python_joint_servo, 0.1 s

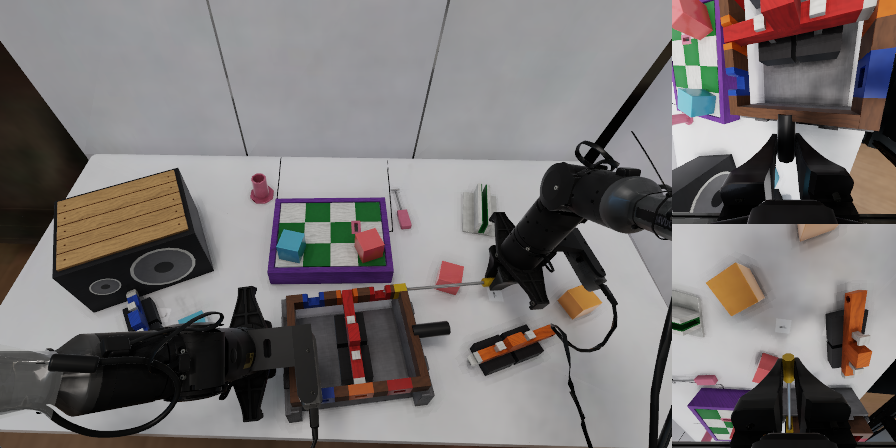R joints 1 103 -63 8 53 79, 318 -277 72, -2 12 -99, -99 -13 0, 14. L joints -59 87 -38 34 31 -2, 197 89 79, 36 -13 -92, -93 -12 -35, 21. Camera 3 -16 637, 61 1 -79, 1 -100 0
right.servo_j([0.017, 1.793, -1.093, 0.143, 0.930, 1.371])
right.gripper.move(0.014)
left.servo_j([-1.038, 1.511, -0.655, 0.589, 0.549, -0.034])
left.gripper.move(0.021)

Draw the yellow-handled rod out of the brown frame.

right.servo_j([-0.017, 1.798, -1.115, 0.147, 0.956, 1.333])
right.gripper.move(0.000)
left.servo_j([-1.036, 1.517, -0.658, 0.576, 0.558, -0.020])
left.gripper.move(0.000)
